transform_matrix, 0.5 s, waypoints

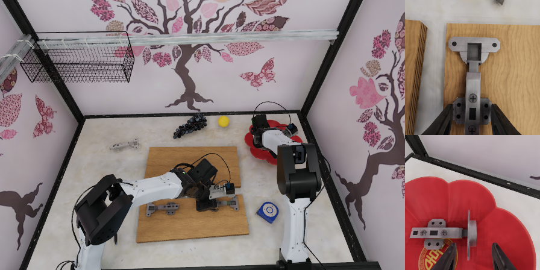R 483 -402 63, 28 -71 -64, -92 -38 2, 42. L 252 -93 42, 3 -49 -87, -100 -4 -1, 43. Camera -115 -47 891, 63 -1 -77, -2 -100 -1
right matrix: 0.255 -0.925 0.283 0.483 -0.587 -0.381 -0.715 -0.402 0.769 0.016 -0.639 0.063; gripper: 0.042
left matrix: 0.027 -0.999 0.029 0.252 -0.869 -0.038 -0.493 -0.093 0.494 -0.012 -0.869 0.042; gripper: 0.043

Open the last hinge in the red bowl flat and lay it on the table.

right matrix: 0.235 -0.921 0.309 0.493 -0.552 -0.388 -0.738 -0.418 0.800 0.002 -0.600 0.045
left matrix: 0.044 -0.999 0.014 0.252 -0.866 -0.045 -0.498 -0.075 0.498 0.010 -0.867 0.116; gripper: 0.044
